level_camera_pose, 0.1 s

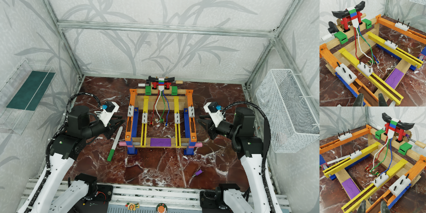R 174 676 405, -70 39 61, 66 2 75, 16. L -159 681 407, 70 41 59, 65 -3 -76, 16. Camera 967, 0 82 57, 100 0 0
R543669351430539561566502575016 L460670352570541559565497424016

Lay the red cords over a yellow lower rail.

R544668352432537563568500574017 L460667353570538561566500425017
